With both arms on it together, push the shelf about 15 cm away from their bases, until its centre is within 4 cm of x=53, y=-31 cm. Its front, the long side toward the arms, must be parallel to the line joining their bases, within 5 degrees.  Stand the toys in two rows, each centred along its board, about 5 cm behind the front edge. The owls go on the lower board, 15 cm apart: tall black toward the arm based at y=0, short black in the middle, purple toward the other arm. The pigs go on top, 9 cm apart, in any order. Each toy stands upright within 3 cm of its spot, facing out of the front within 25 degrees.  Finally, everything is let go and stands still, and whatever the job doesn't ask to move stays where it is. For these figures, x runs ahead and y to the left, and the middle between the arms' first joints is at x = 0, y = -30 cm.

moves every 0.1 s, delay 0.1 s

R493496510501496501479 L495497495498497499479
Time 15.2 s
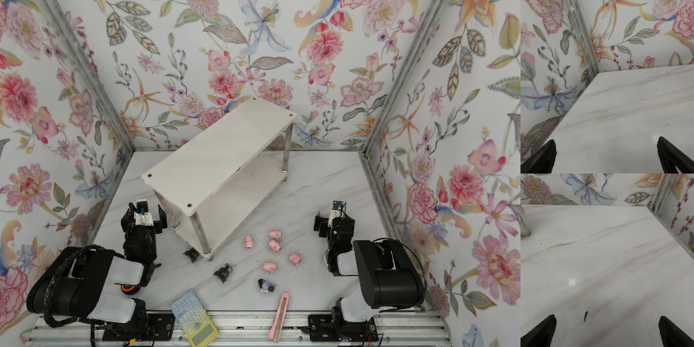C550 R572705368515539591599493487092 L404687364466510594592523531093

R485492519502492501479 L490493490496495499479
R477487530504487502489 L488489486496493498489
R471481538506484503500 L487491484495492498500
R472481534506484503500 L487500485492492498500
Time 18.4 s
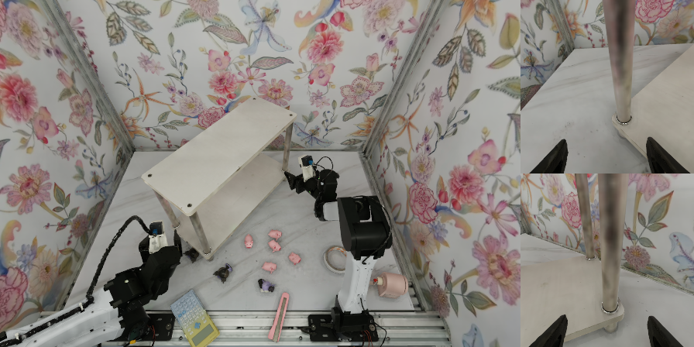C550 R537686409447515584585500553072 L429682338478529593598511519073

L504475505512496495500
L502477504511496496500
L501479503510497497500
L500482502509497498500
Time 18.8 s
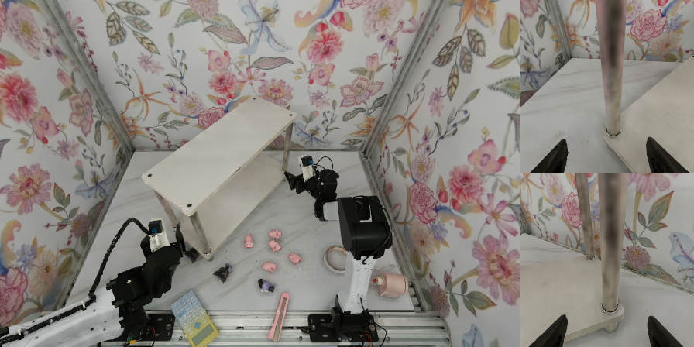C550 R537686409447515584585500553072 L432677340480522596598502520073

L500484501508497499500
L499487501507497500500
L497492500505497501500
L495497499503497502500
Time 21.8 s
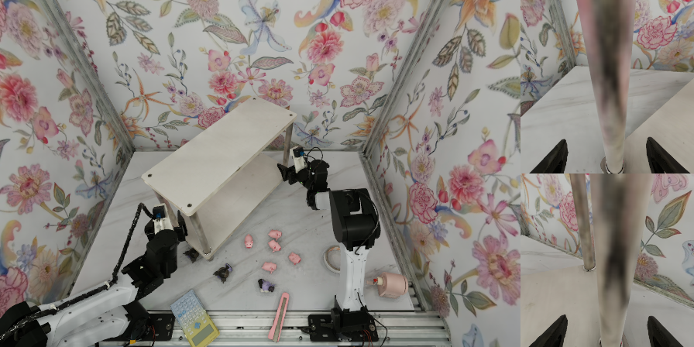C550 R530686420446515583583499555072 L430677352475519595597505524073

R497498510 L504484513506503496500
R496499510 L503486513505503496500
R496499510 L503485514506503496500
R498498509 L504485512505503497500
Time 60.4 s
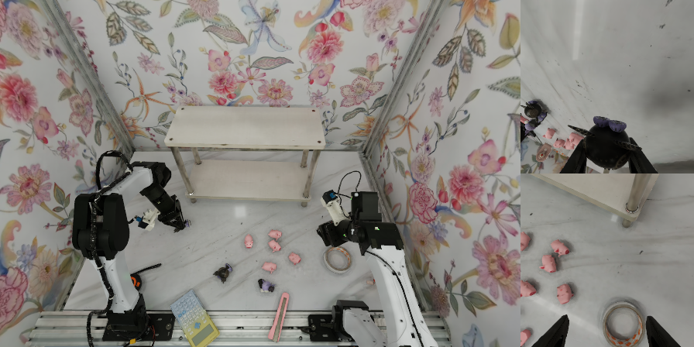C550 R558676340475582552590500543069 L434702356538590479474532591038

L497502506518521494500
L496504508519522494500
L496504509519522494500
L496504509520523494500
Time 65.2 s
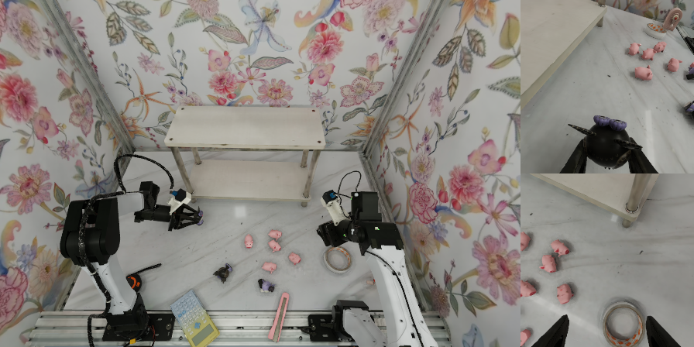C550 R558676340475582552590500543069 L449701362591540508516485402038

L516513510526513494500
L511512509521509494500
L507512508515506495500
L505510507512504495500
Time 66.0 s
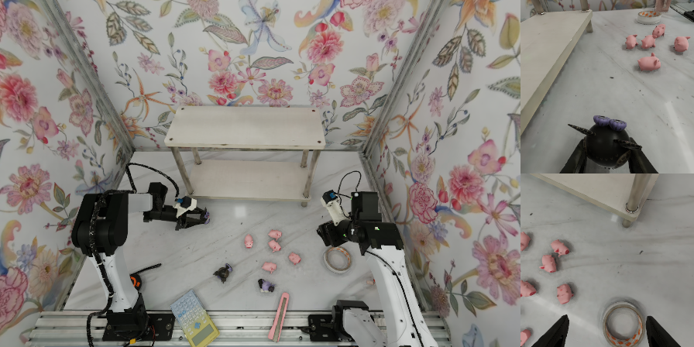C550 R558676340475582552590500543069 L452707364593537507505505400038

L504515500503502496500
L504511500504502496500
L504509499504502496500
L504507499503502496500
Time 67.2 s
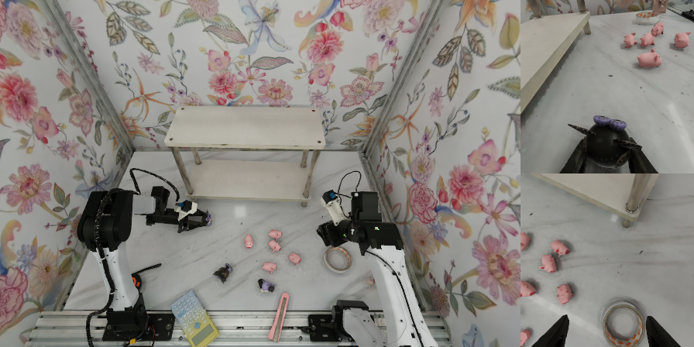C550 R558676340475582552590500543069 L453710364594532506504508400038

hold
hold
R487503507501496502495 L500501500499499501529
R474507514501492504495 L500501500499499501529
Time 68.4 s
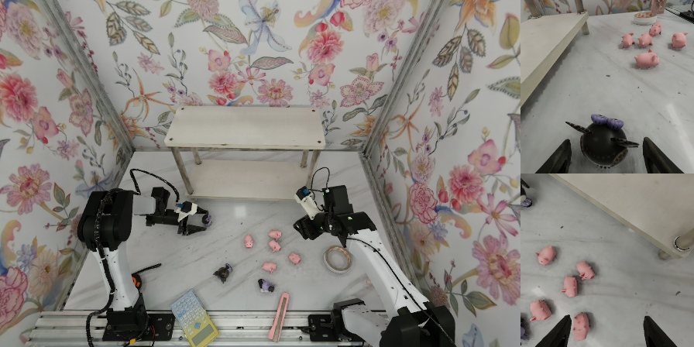C550 R536683349457577546578506562065 L453710363594532506503508400066

R454507520506489509500 L489493503
R460504518506491509500 L490493502
R459504517507491509500 L489493502
R457504517507490510500 L488492500
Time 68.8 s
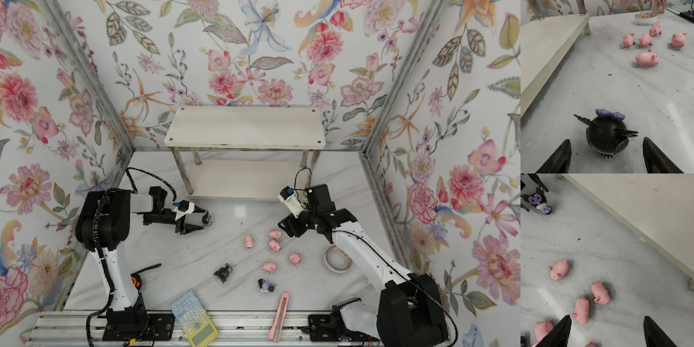C550 R524687354448573544571509570065 L451709363594532506503508400066

R464503514506492508500 L489493501
R462503513506492508500 L487492500
R460503513507491509500 L486492499
R467501510506493508500 L488493499
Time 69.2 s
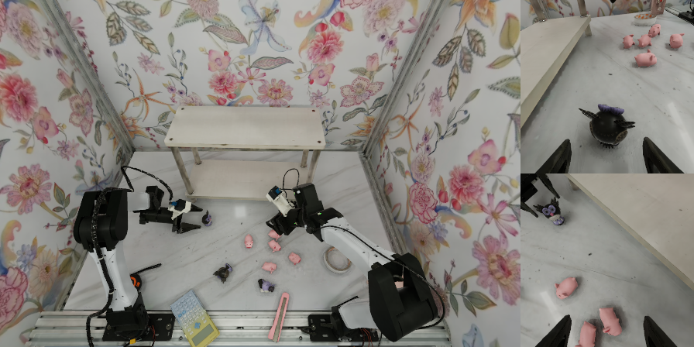C550 R513690357440568541563509577065 L448707364594532506504510401066

R466503510506492508500 L487491498497498502500
R463502510507492509500 L485489497495497503500
R457505510507490509500 L481485497494494504500
R455506509507490510500 L478481498494491506500
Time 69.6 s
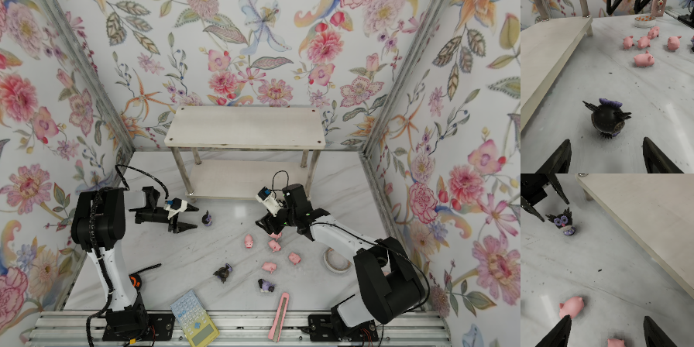C550 R503694359433564538556510582065 L444706363594533508506505400066

R457501510508490510500 L477475497493488508500
R458497511509491511500 L477474494490486509500
R460494511509491511500 L475476494488483509500
R460492511509492511500 L473479495487480509500
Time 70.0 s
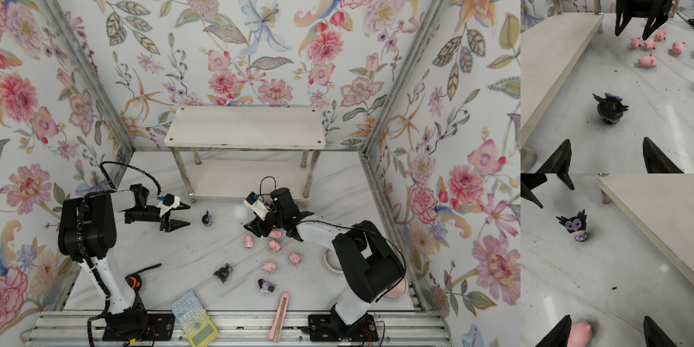C550 R493700359427560533548511587065 L438698362591539517518501402066

R461491511509492512500 L472480494486477510500
R461492510509492511500 L472480495486475510500
R462493509509492511500 L472479496486474510500
R462494508509492511500 L472481497487473511500
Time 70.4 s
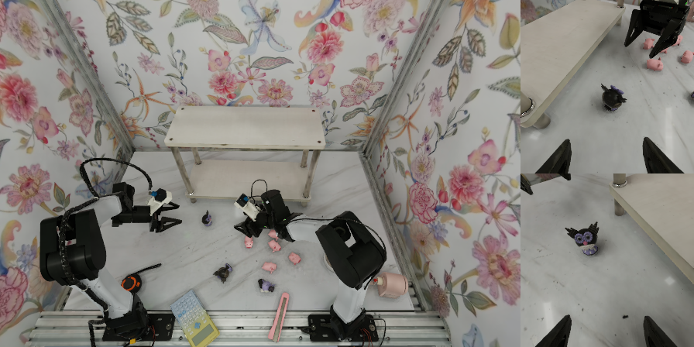C550 R483703361421554530541509591065 L431691360582548530539491408066

R464494506509492511500 L471482497487472511500
R466495506509493511500 L472483495488472511500
R468494505508493510500 L472484494488471511500
R470493505508494510500 L472486493489470511500
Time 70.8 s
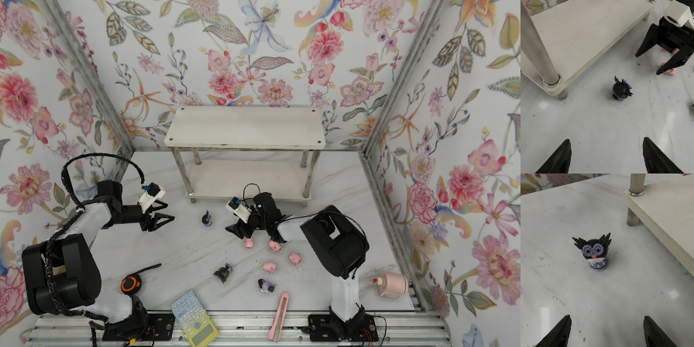C550 R475706361416548527535508594065 L426685358569559542560487421066

R473493505508494509500 L472488492489469510500
R475494504507495509500 L472489490490468510500
R477495503506495508500 L473489489491468509500
R478495502506495508500 L473490488492467509500
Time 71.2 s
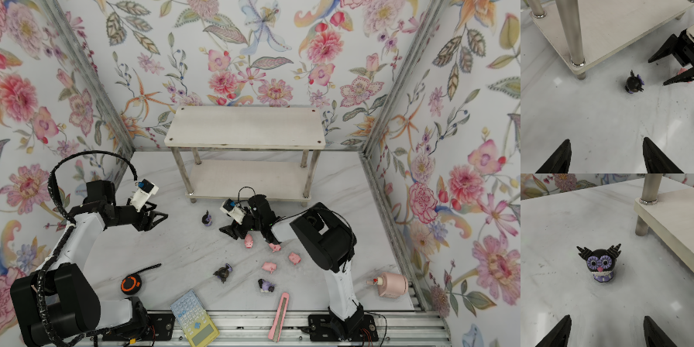C550 R469708361413543525530505595065 L420680355551568553580487441066

R479495502506495508500 L473490488493467508500
R480496502506495507500 L474490487494467508500
R484494502505496506500 L474491487495468508500
R488492502504497505500 L476492488496471508500
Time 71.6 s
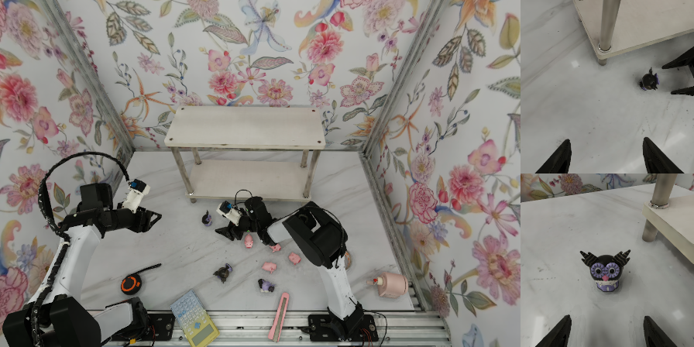C550 R465710361411539523527504596065 L416677351531575559593489465066

R491490502504498505500 L477493490497474508500
R492491502504498504500 L480495494498480506500
R492492502503499504500 L481495495500483506500
R493493501503499503500 L482493495501484506500
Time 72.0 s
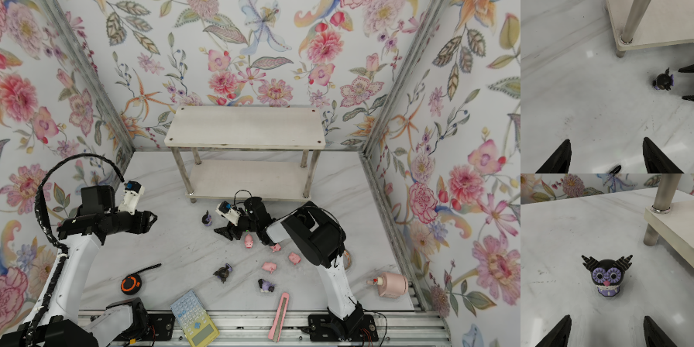C550 R465709361410537523526503596065 L413677349518579559598491482066

R494495501502499503500 L484490494502484506500
R496497501 L484489494503484506500
R498499501 L483490494503484506500
L484491496503486506500
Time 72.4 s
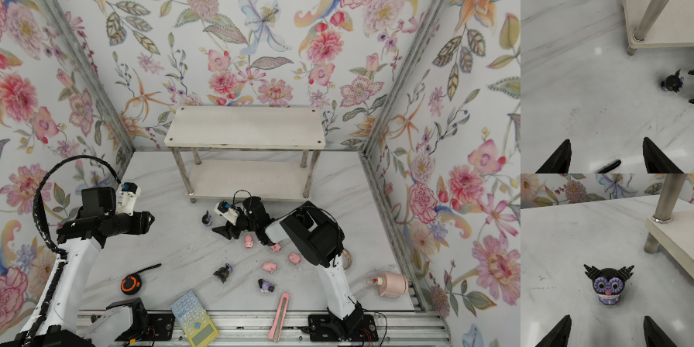C550 R463708362409535523525502597065 L411676347510579560599494492066

L486493498503489505500
L488494500503492504500
L489493501503494504500
L490493501503495504500
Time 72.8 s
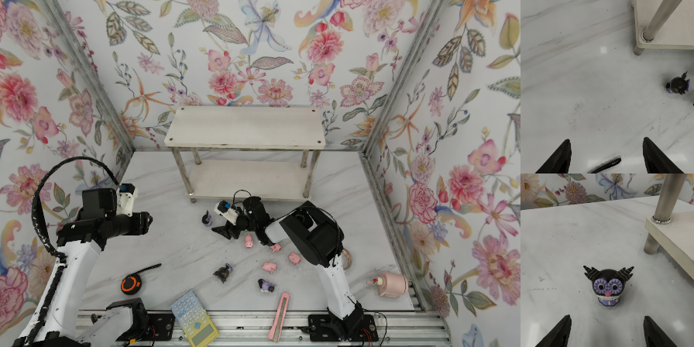C550 R463708362409534523525502597065 L410676346506580560600495496066

L490492502504495504500
L492492502504496503500
L495493502503497502500
L497495503502498502500
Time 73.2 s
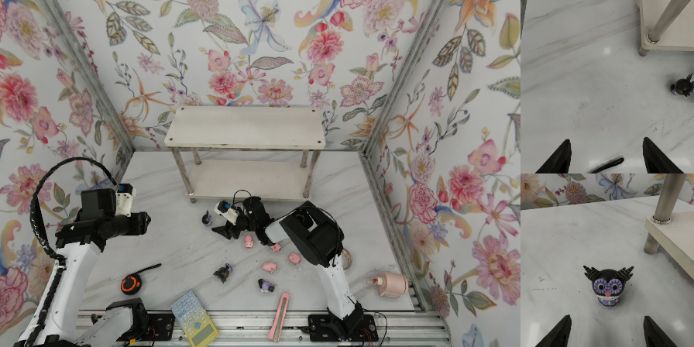C550 R463708362409534523525502597065 L409675345502579561600497500066

L498497503
L499497504
L500497503
L501498503
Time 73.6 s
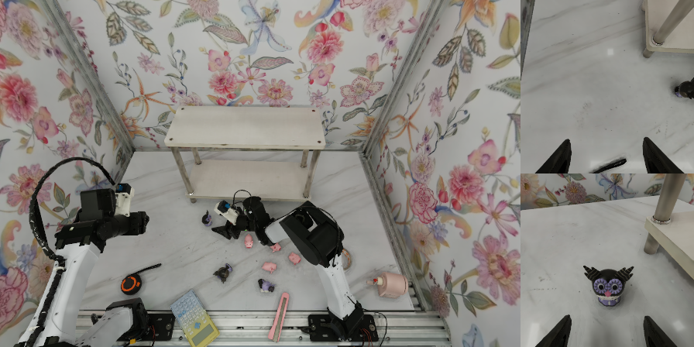C550 R463708362409534523525502597065 L408674346500579561600499502066

L501498502
L501499502
hold
hold
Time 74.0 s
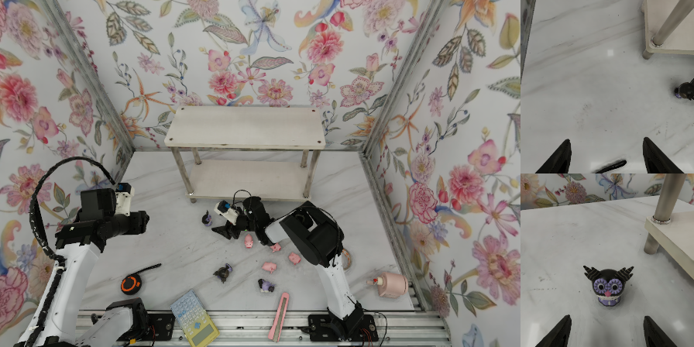C550 R463708362409534523525502597065 L408674346500579562600499501066

hold
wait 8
R492503502
R485507504500501500500
R478510506
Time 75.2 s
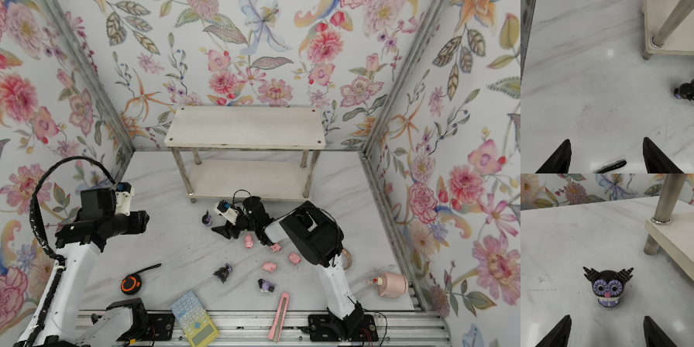C550 R461708362409534523525501597065 L408674346500579562600499501066

R477513506499503499500
R480511507499503499500
R483508509500503499500
R487508508500503499500
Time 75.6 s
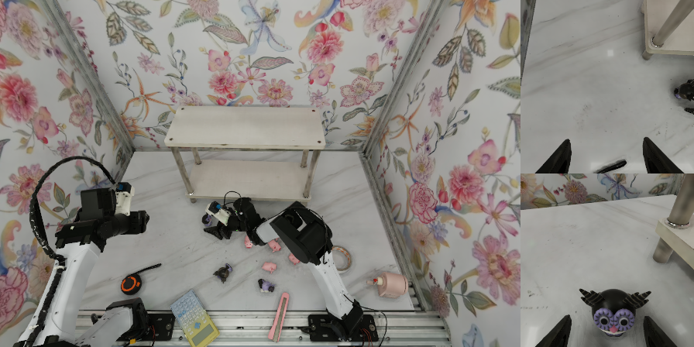C550 R453711363408534522524502597065 L408674346500579562600499501066

R490508508499503499500
R494508504499503499500
R498506503499502499500
R500504502499502499495
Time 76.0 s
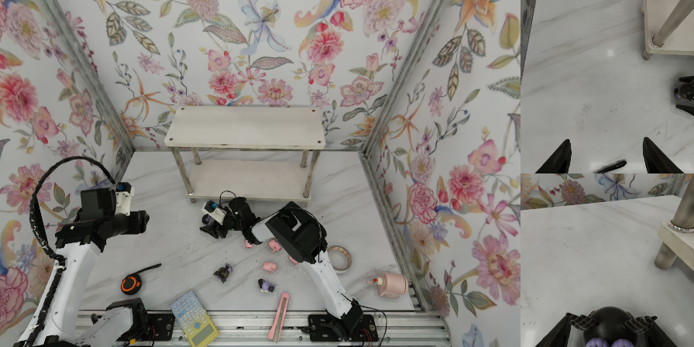C550 R451712365409534523525502597065 L408674346500579562600499501066

R500503503499502499495
R500503503499502499492
R501503503500502499492
R501503502500502499492
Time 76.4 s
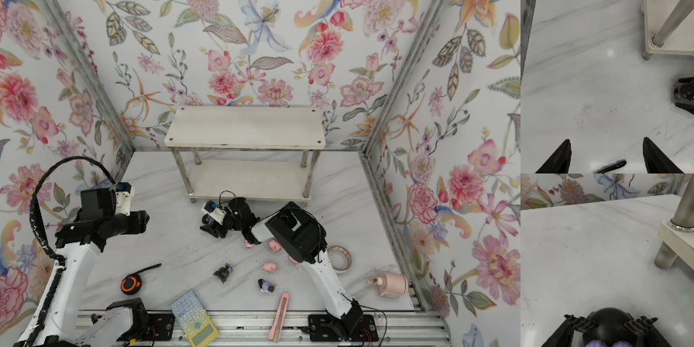C550 R451712365409534524526502597054 L408674346500579562600499501066

R501503501500501499492
R500503500500501499492
R500502499500500499492
R500501499500500500492
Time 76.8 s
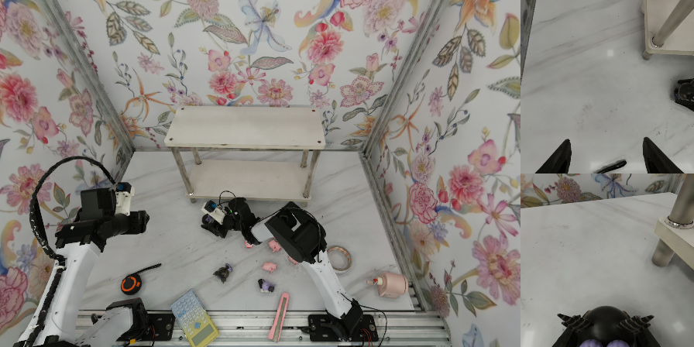C550 R451713365410535525527502596043 L408674346500579562600499501066

R500500499500500500492
R500499500500500500492
R500500500500500500492
R500500500500500500495
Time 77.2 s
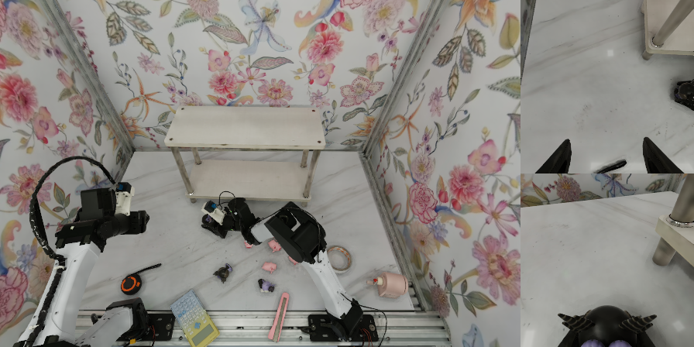C550 R451713365410535525527502596039 L408674346500579562600499501066

R500499500500500500506
R500496500
R500493500
R500485500
R500478500
R500468500
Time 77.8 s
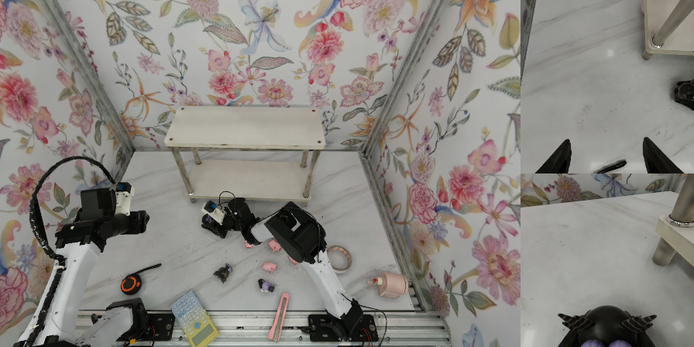C550 R451713365410536525527502596039 L408674346500579562600499501066

R500459500
R499460501
R497464502503499503500
R498472502503499503500
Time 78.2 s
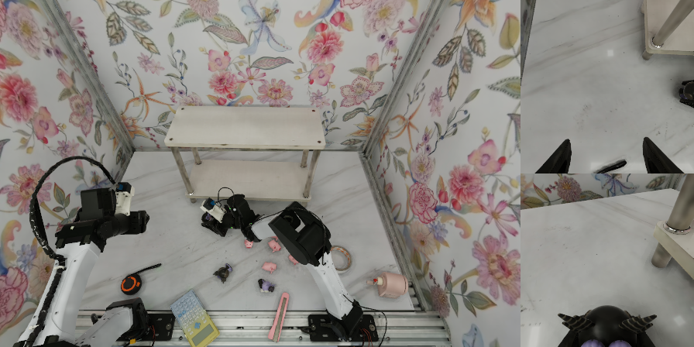C550 R451708365411538524527503596039 L408674346500579562600499501066

R499478501502500503500
R499478501503500503500
R498477501503499504500
R498478502503499503500
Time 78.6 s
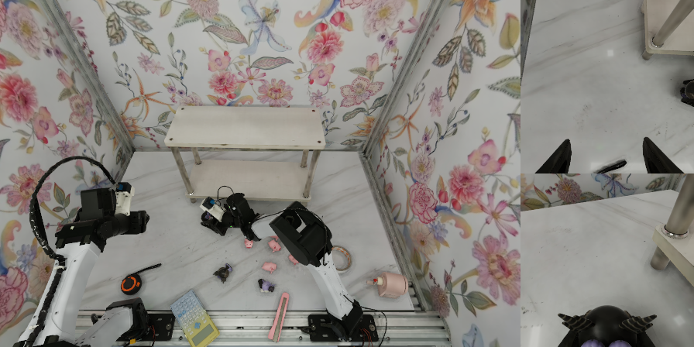C550 R451707365411538524527503596039 L408674346500579562600499501066

R499484501503500503500
R499491501
R500498500
hold
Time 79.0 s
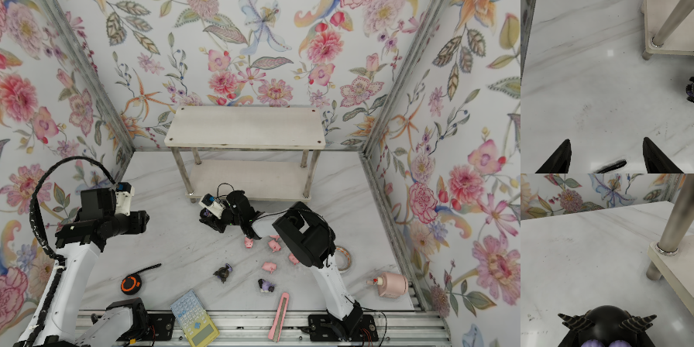C550 R451703365410535525527502596039 L408674346500579562600499501066

hold
R497492506499508499500
R494484512499516497500
R492477517498523496500
R493472521498527496500
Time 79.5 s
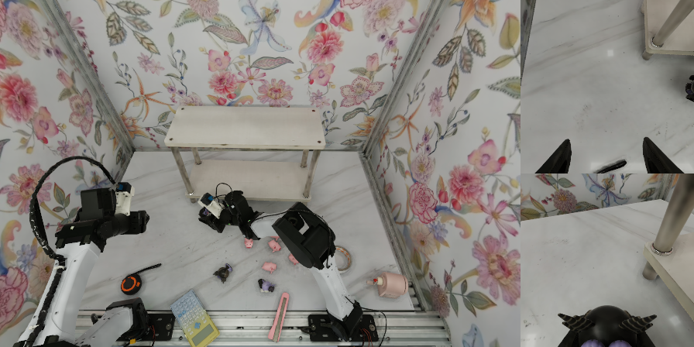C550 R449700367413537533536502593039 L408674346500579562600499501066

R500476525497529495500
R506485527496531494500
R511494527495531493500
R513497526495530493500
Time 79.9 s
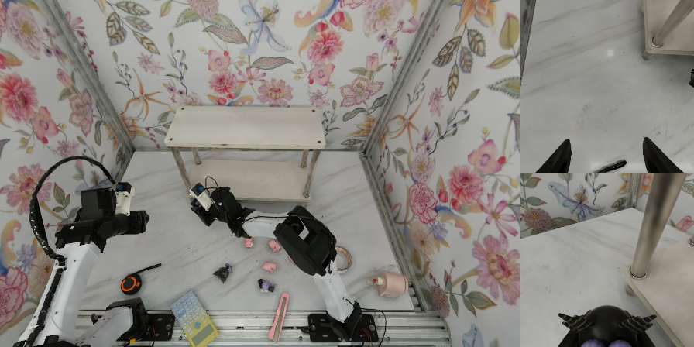C550 R446691372424539552557501582039 L408674346500579562600499501066

R515499525496528494500
R516501525497526495500
R517506523497524495500
R517511521497523494500
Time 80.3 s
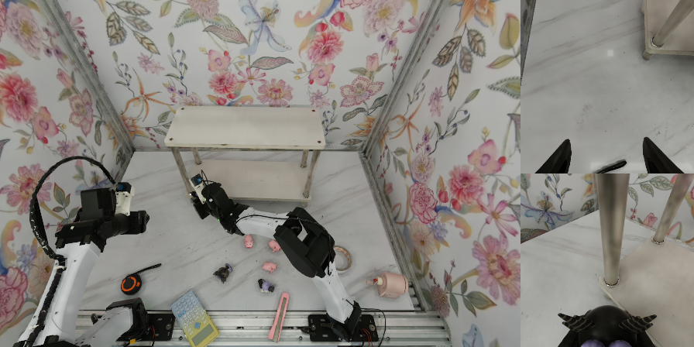C550 R448685379438540568574501567039 L408674346500579562600499501066

R516515519497521494500
R516520518496520494500
R516524518496519493500
R516525518496519493500
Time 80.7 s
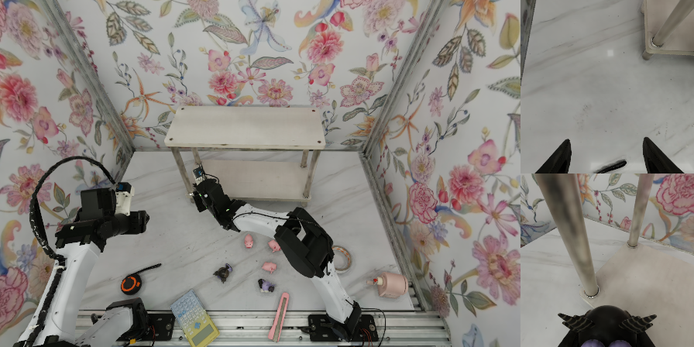C550 R451682384451540577585501553039 L408674346500579562600499501066

R515524518497519493500
R515522518497519494500
R514522517498519494500
R513522517498518494500
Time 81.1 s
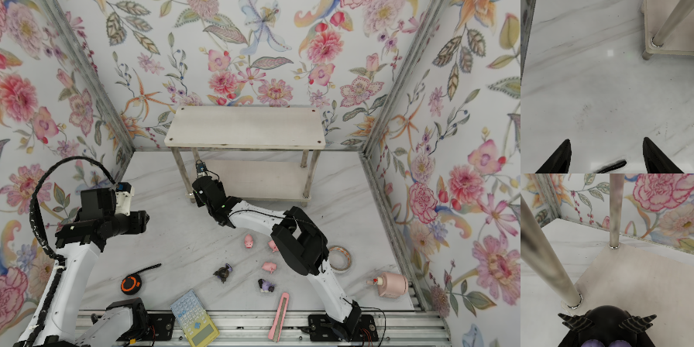C550 R453682389463541584592501540039 L408674346500579562600499501066

R512522516499518495500
R511523516499518495500
R510523515499519495500
R509523514500518495500
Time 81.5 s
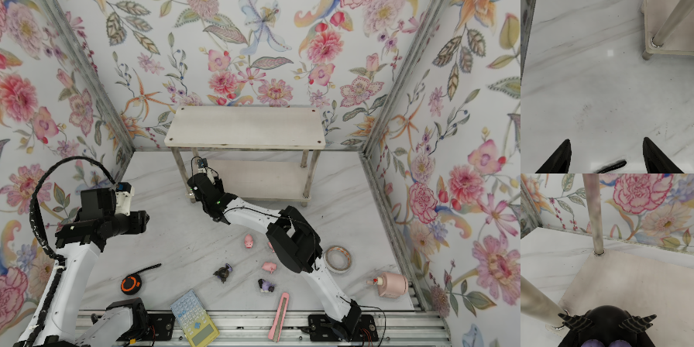C550 R454681394475539589596501527039 L408674346500579562600499501066

R509523513500518495500
R510525512500518495500
R510527511501519495500
R511529510501519495500
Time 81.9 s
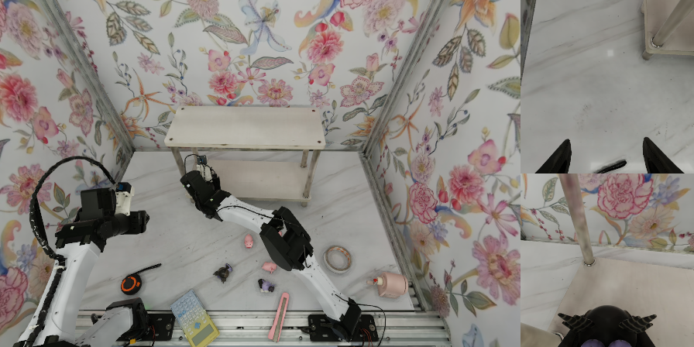C550 R454681399487536592599503513039 L408674346500579562600499501066

R511534506500515494500
R511537503500512493500
R511537501499509493500
R509535501499507493500
